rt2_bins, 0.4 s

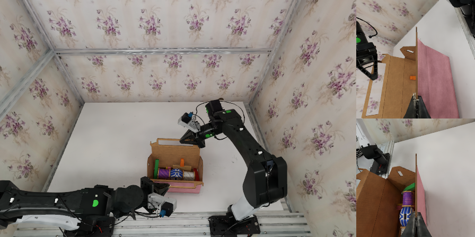R 275 -86 246, -6 85 -52, 98 -6 -21, 2. L 90 -22 230, 49 -75 -44, -64 3 -77, 2. Camera -141 -57 885, 65 -1 -76, -1 -100 1

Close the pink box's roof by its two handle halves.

0 108 130 122 128 129 128 255 159 127 131 130 172 128 255
